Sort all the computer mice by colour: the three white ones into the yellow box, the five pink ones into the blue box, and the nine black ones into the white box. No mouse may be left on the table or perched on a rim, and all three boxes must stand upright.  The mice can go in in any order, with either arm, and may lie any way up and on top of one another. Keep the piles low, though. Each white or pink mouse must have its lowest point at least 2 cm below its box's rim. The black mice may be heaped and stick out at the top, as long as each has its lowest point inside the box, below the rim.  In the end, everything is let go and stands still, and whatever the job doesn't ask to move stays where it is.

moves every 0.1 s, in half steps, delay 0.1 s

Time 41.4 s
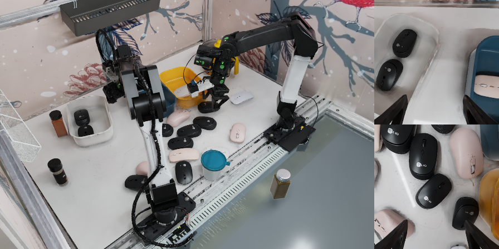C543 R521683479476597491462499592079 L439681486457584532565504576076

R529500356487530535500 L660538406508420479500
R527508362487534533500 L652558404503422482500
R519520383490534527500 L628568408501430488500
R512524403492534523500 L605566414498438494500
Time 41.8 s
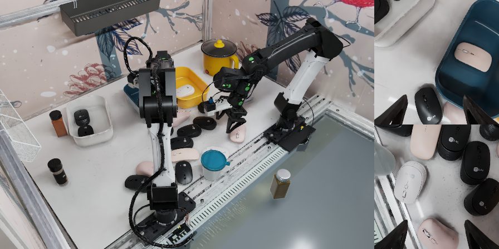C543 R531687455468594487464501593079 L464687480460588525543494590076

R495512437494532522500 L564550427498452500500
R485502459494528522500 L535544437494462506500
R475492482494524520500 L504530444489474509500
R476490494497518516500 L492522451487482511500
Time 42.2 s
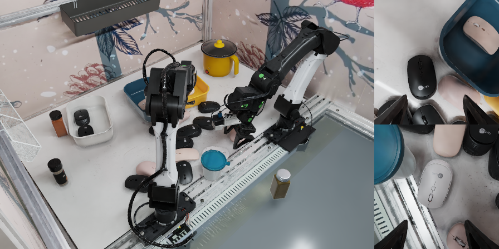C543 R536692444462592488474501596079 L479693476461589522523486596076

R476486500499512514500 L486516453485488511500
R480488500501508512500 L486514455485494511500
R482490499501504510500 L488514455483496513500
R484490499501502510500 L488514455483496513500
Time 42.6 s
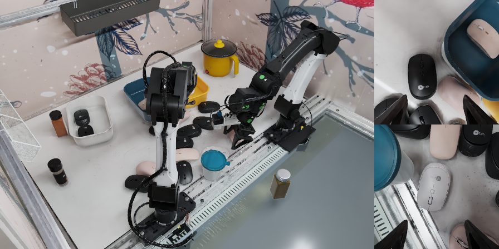C543 R535692444461591489478502597079 L479693476461589522519485597076

R484488499501502510500 L488514455483496513500
R484488497501502510500 L488514455483498511500
R482488499501502512500 L488514455483498511500
R482488499501502512500 L488514455483498511500
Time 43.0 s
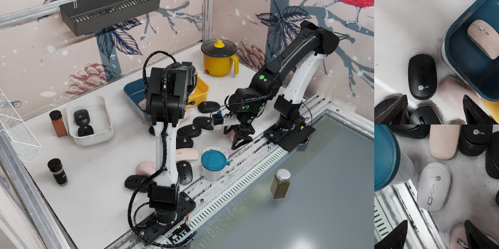C543 R535692444461591489478502597079 L479693475460589521519485597076

R484488499501502510500 L488514455483498511500
R484488499501502510500 L487514457483498511500
R484488499501502510500 L487512457483498511500
R484488499501502510500 L491508461485498511500
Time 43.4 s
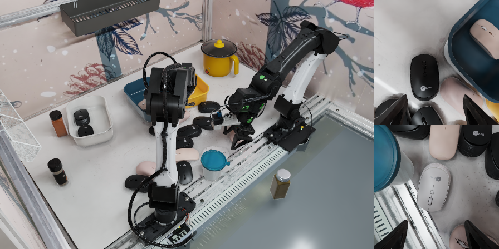C543 R535692444460591489478502597079 L478694474460589519519487597076

R484488499501502510500 L493506467487498509500
R484488499501502510500 L492506469487500509500
R486490497499502510500 L492506469487500509500
R490492497500502506500 L492506469489500509500
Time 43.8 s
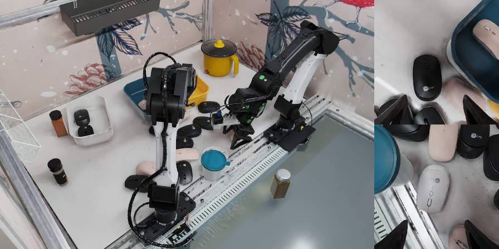C543 R534691444458590490478500598079 L478694474459589519519488597076

R494494500 L492506471489500509500
R496496500 L492506471489500509500
R496496500 L492504473489500507500
R496494500 L494504473489500507500
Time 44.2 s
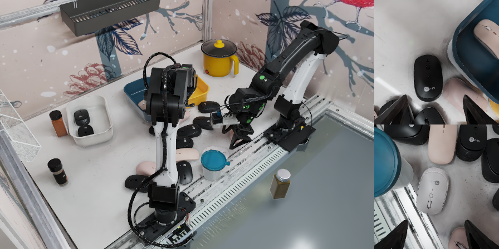C543 R534691444457590490479500598079 L478694473459589519519488598076

R496496500 L494504473489500507500
R496496498 L494504473489500507500
R496496498 L494504473489500507500
R496496500 L494504473489500507500
R496496500 L494504475489500507500
R496496498 L494502479494500506500
R496496498 L495500488
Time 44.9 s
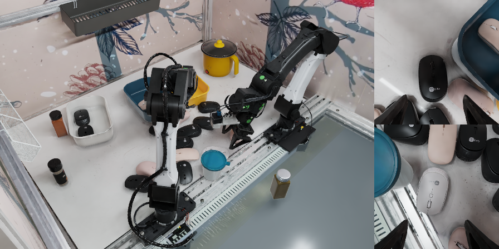C543 R534691444457590490479500598079 L477695471457589515519492598076

R496496498 L497500492
R496496498 L498496498
R496496498 L498494498
R496496498 L500494498
R498496498 L500494498
R498496500 L500494498
R498496500 L498494498
R498496500 L498494498
R498496500 L498494498
R498496500 L498494498
R498496500 L500494498
R498496500 L493514515508496499500
R498496500 L486532531514494497500
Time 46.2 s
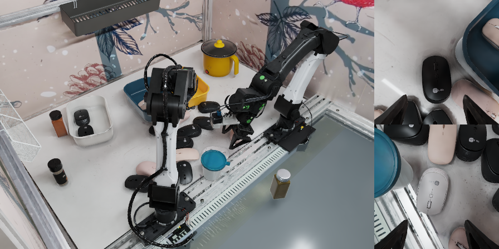C543 R534691444457590491479500598079 L477696470456589514519494598076

R498496500 L473556536514496497500
R498496500 L463576537512496499500
R498496498 L459576533508496499500
R498496500 L465564531506500500500
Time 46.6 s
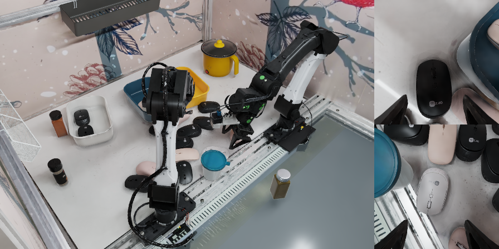C543 R534691444457590490479500598079 L473705472456588516516490598076

L477542516500502500500
L482532499492504499500
L487524493492502499468
L489520493492502499468
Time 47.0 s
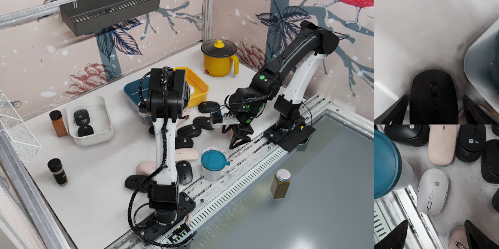C543 R534691444457590490479500598079 L471709473455588516516491598061

L492518495494502500484
L492518495494502500486
L492518495494502500486
L492518495494502500486
L492484497496502498490
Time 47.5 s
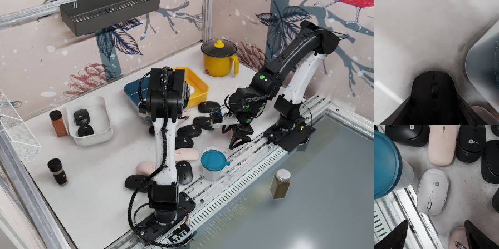C543 R533690444457590490479500598079 L471709473455588516517491598059

L492450499498502498490
L489398491494500498490
L489350487494500498490
L474310504500508496490
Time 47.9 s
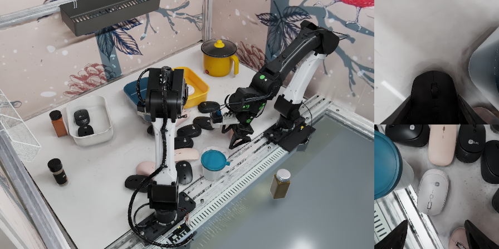C543 R533690444457590490479500598079 L469702472455588511517496599059

L457302509500516494490
L416366527499536490490
L386430547495556488490
L371482556495576486490
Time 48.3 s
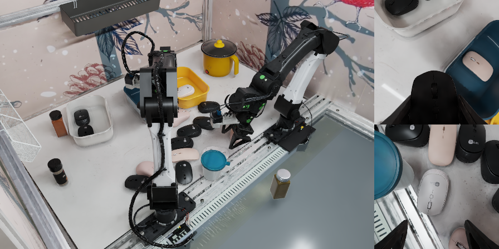C543 R533690444457590490479500598079 L455679476458589516525494597059

L374496576503592486490
L378498599515608489490
L377494613525618494490
L370486620534618501490
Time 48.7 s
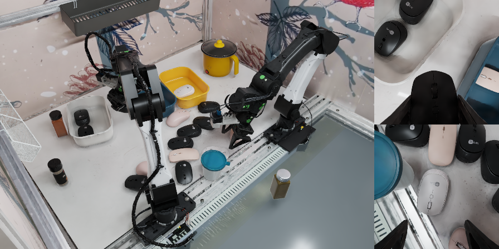C543 R533690444457590490479500598079 L430684481475594524559494581059

L366482622542616505490
L385488611542600507490
L406496597539584509490
L457504567530560504490
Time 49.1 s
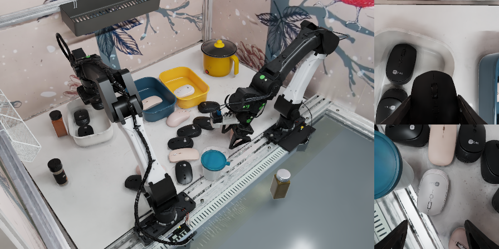C543 R534690444457590490479500598079 L404688493489589544587487548059

L492504550522542502490
L513488535518528499490
L511470535520518502490
L507460533520512502490
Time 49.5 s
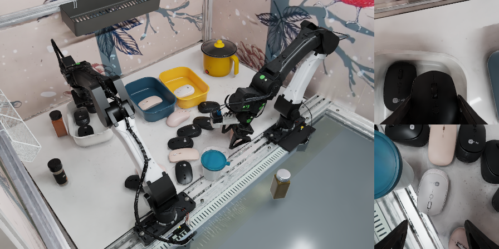C543 R534690444457590490479500598079 L402694495496588546592486535059

L505460533520510502490
L503460532518508501490
L504460530518508501490
L504460530518508501490
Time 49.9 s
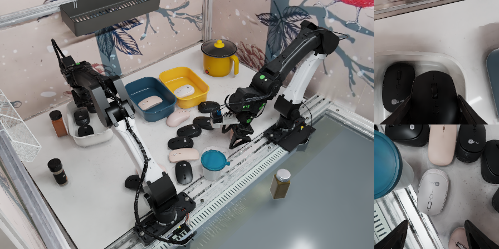C543 R534690444457590490479500598079 L402694495496588547593486534059

L504464530518508501490
L504464530518506501490
L504464530518506499490
L504464530518506499490
L504464530518506499490
L504464530518506501490
L504464530518506501490
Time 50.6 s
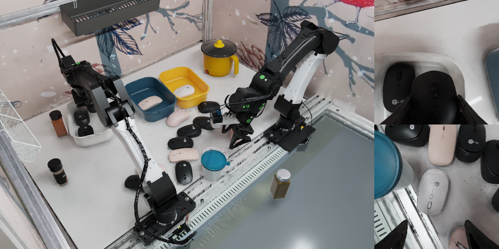C543 R534690444457590490479500598079 L403693495497588547593486533059

L502466528516506501490
L502466526516506501490
L500468526516504501490
L502472524514504501490
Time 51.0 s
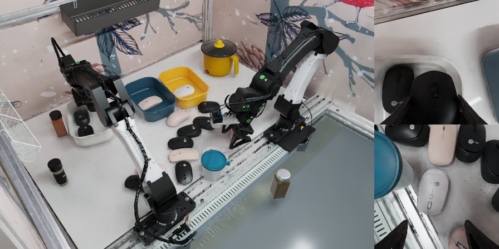C543 R534690444457590490479500598079 L403693496497587549593485533059

L500472522514504501490
L500472522514504501490
L500472522514504501490
L500472522514504503490
L500472522514504503490
L500474520512504503490
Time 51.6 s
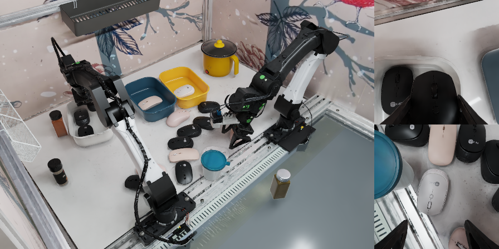C543 R534690444457590490479500598079 L403692497497587550593484532059

L501476518510504503490
L501476516510504503490
L501476516510502503490
L501478516510502501490
L501478516510502501490
L501478516510502501490
L501478516510502503490
L501478516510502503490
L501480514508502503490
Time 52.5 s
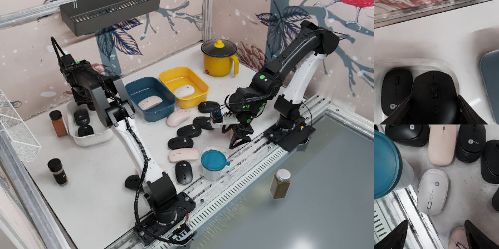C543 R534690444457590490479500598079 L403692497497586551594484532059

L501482512506502500490
L501482510506502500490
L503482510506502500490
L504490506
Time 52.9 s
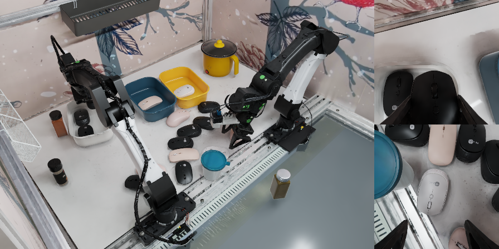C543 R534690444457590490479500598079 L402690498497585552594484531059

L504492506
L504492506
L504492506
L504510502496502496490
L504530498491502491490
L504554496489502491490
L509576491489502491490
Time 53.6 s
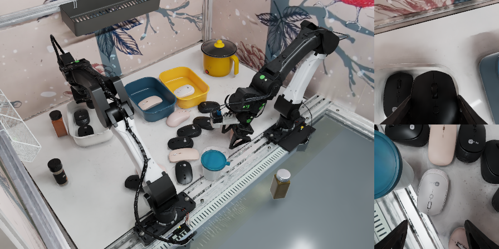C543 R534690444457590490479500598079 L402692499498586551594484531059

L511572489491500491490
L506562494496500496490
L500540504
L495526508
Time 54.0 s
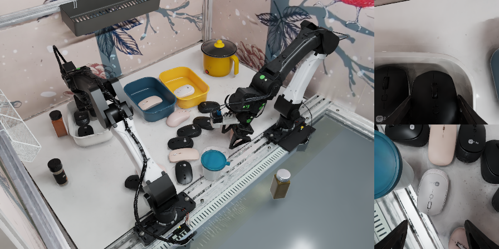C543 R534690444457590490479500598079 L403702497502589546593481532059

L495512510504500502514
L498512506504500502508
L500514502502500500505
L502514500
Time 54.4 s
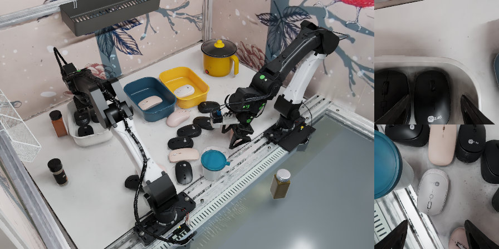C543 R534690444457590490479500598079 L403703498500588548593482532067

L502506500
L502504500
L502504500
L502482500
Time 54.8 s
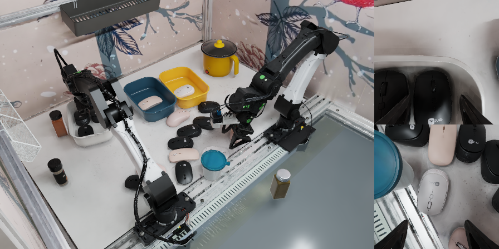C543 R534690444457590490479500598079 L403703498500588548593482532067

L504456500
L531410488498504500500
L558376475496506500500
L610390459491522507521
L646398457491540517521
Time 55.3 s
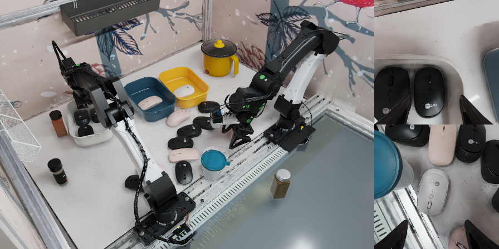C543 R534690444457590490479500598079 L407691496501588548594483530076

L676440452488560525512
L678478454484572529500
L671506447482582531500
L661512447481588533500
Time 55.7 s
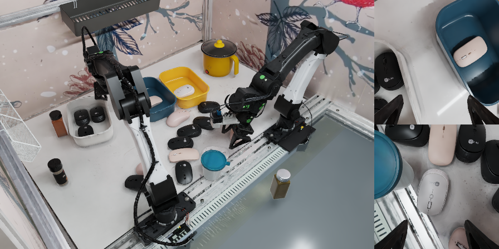C543 R534690444457590490479500598079 L437685489508591540600493497088

L659506442486594531500
L663500439486598529500
L666500435488598525500
L666502433488598521500
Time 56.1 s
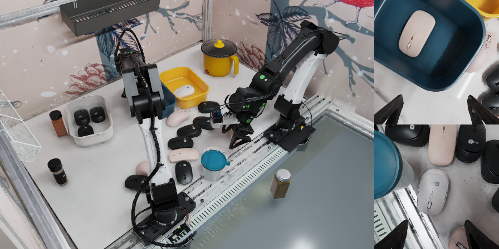C543 R534690444457590490479500598079 L464686482513595528586503449088

L662510429489592515500
L660514428489584511500
L638528433489568507500
L619538439490552505500
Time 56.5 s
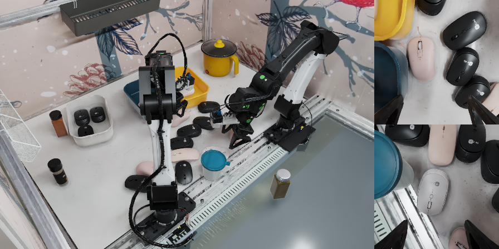C543 R534690444457590490479500598079 L491690474519597516554503416088

L572540456494532504500
L536536475498516504500
L509522489500506502500
L502510494
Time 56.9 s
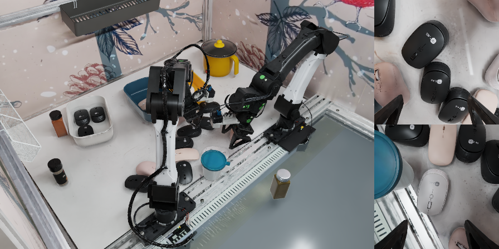C543 R534690444457590490479500598079 L501695470520597510542501409088

L499506492
L499506488
L499506486
L499506486
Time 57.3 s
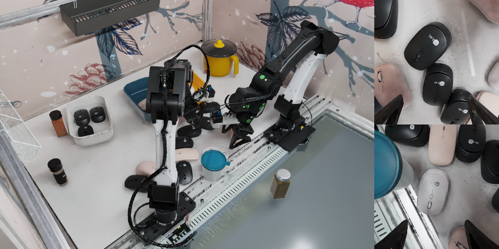C543 R534690444457590490479500598079 L501695471521597512542502409088

L499506484
L499506486
L499504488
L497504488
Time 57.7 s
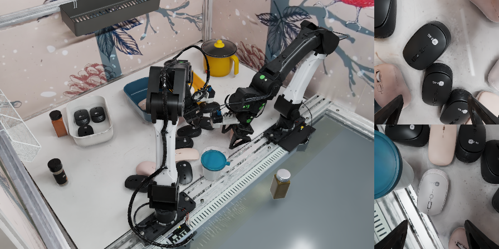C543 R534690444457590490479500598079 L501696470520597511542502409088

L497502490
L499502490
L499502490
L499502490
L499502490
L499502490
L499502490
L499502490
L499502492
L500500494
L500498496
L500496498
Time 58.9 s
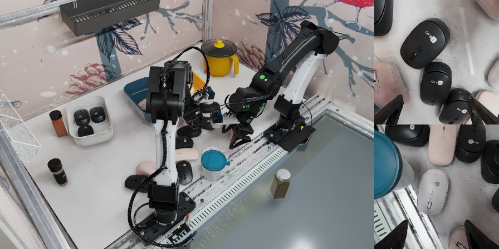C543 R534690444457590490479500598079 L500696469520597511542502409088

L500496498
L503518508504496500500
L505538518508490501500
L505562518508490501500
L504574522508492499500
R481514488495500508500 L502572520506494498500
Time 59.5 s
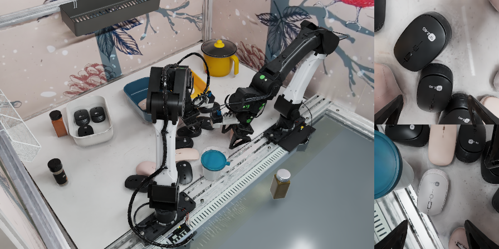C543 R534690444457590490479500598079 L501702469519597512543503410088

R460526477493502513500 L503562518504494498500
R452554472493502511500 L501542510502494500500
R454578476496502506500 L500528504498496500500
R461572481 L500520502498496500460
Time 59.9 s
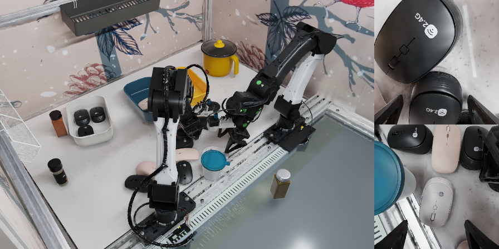C543 R529695441454588488479502598079 L501710469519597512544503410088

R465554483496502506500 L500518500496496500460
R483540493500500502500 L500514500498496500476
R502540506504500494500 L500514500498496500483
R511534511507500492465 L500514500498496500483
